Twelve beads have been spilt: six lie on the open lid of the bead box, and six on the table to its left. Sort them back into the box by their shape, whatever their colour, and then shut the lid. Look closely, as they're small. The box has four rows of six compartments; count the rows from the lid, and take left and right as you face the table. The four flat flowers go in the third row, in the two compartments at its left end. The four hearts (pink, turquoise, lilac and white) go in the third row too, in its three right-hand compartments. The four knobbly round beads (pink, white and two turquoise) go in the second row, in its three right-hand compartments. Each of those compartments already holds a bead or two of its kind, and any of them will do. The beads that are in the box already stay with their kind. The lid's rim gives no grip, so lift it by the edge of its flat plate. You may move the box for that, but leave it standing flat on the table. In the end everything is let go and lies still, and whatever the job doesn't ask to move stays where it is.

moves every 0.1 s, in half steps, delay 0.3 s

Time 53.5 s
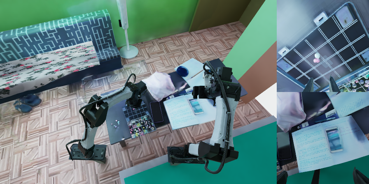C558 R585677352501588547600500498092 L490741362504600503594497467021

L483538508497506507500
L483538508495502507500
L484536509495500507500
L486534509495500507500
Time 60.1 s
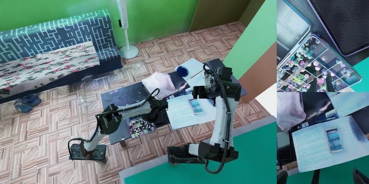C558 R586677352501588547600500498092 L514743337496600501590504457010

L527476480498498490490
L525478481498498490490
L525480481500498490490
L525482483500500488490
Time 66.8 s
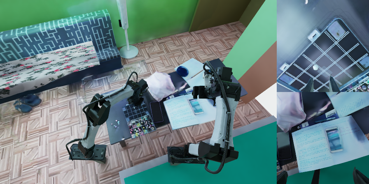C558 R586677352501588547600500498092 L492742367505600504591497458021

L496506501
hold
hold
hold
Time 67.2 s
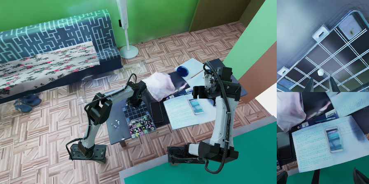C558 R586677352501588547600500498092 L489747367502600501591499459021

L498506502500500502500
L498514500498500502500
L498514500
L498516500
L498516500496500503500
L498514498
L498516498
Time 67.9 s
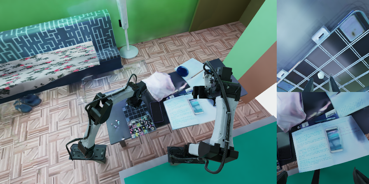C558 R586677352501588547600500498092 L489748367501600501591499458021

L500514500
L500510500
L498510498
L497508496
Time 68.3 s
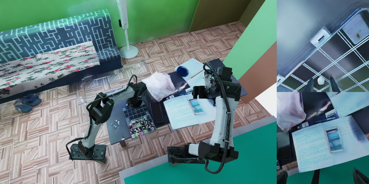C558 R586677352501588547600500498092 L489751367500600500591500458021

L498506498
L498504498
L498504498
L498504498
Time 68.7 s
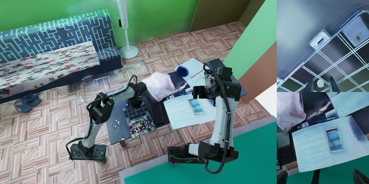C558 R586677352501588547600500498092 L489751367500600500591500458021

L498504498
L498504498
L498504498
L498504498
L498504498
L498504498
L498504498
L498504498498498502495
L498504498498498502495
L498504500498498502494
L496504501498498502494
L496502503500498502494
L496504503501500504495
L496504501499500504495
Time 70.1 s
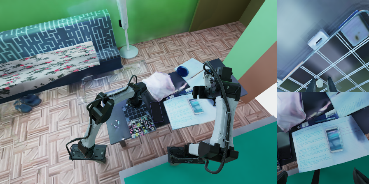C558 R586677352501588547600500498092 L490751367501600499591499458014

L498504502
L498502502
hold
L504470507507500496500
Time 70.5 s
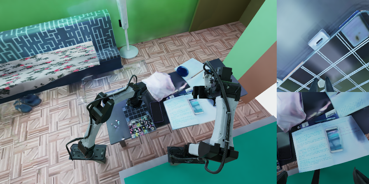C558 R586677352501588547600500498092 L490751367501600499591499458009

L509438514514498489500
L516424507514498489500
L522410500513496491500
L549402480514494489500
L580400472517492484500
L589406464517494482500
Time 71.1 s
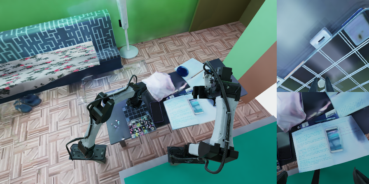C558 R586677352501588547600500498092 L488751365497600497591501459009

L595414454514494481500
L590422451513490483500
L581430457511490483500
L583440455509490484500
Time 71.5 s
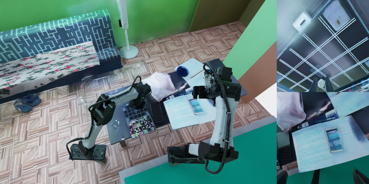C558 R586677352501588547600500498092 L495746360496600499592503461009

L580452451507488486500
L578462452506486489500
L572470451502486491500
L563472459502486489500
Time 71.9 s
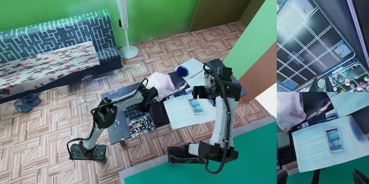C558 R586677352501588547600500498092 L505742353498600501594502466009

L558472466504486489500
L555470468504486489500
L553470469502488489500
L545474472502488487500
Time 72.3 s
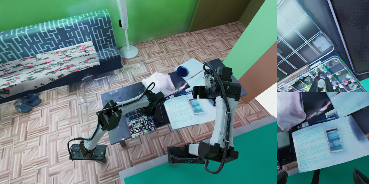C558 R586677352501588547600500498092 L511743346495600500596504472009

L542474477502488487500
L537470480502492487500
L535474481502496487500
L535474483502498487500
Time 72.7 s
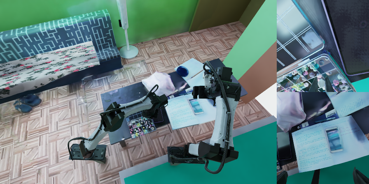C558 R586677352501588547600500498092 L514745344494600499597506478009

L533476483502500487500
L531478483502502487500
L531478483501502485500
L531480483501502485500
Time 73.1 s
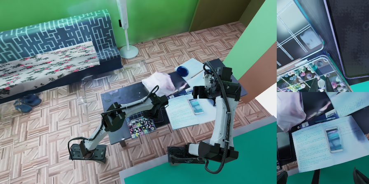C558 R586677352501588547600500498092 L514746343493600499598507481009

L525478481502502487500
L522478477500502490500
L520476478500502490500
L520476478500504490500
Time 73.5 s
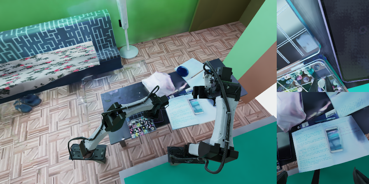C558 R586677352501588547600500498092 L516747344495600500598505482009

L520476478500504490500
L520476478500504490500
L520476478498504492500
L517476482498502492500
L511476494499500494500
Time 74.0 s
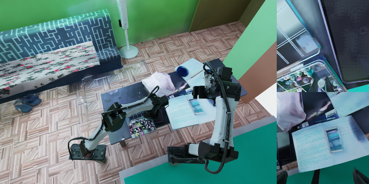C558 R586677352501588547600500498092 L516747344495600501598505482009

L503476505501498494500
L504476509503498495500
L502478510
L502486510
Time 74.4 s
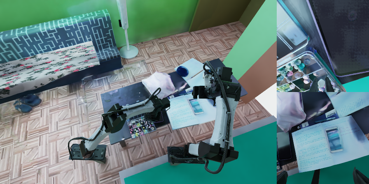C558 R586677352501588547600500498092 L518747340497600499598503480009

L502492508
L503492505
L503492505
L503494504
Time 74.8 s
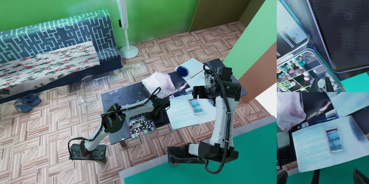C558 R586677352501588547600500498092 L518746340498600499598502480009

L501498504
hold
hold
L500500502500500500512
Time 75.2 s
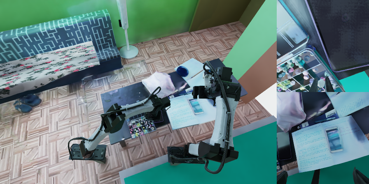C558 R586677352501588547600500498092 L519745341499600500598501480009

L500500502500500500512
L498500502500500500508
hold
hold
